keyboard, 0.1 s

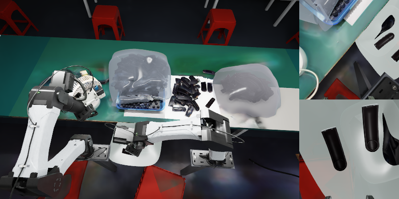R -56 786 189, -16 98 8, 43 -1 90, 36. L -236 631 304, 32 91 25, 62 0 -79, 41. Camera 842, 2 87 50, 100 -2 0

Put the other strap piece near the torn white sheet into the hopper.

R> d11 r2 w5 e2 x1
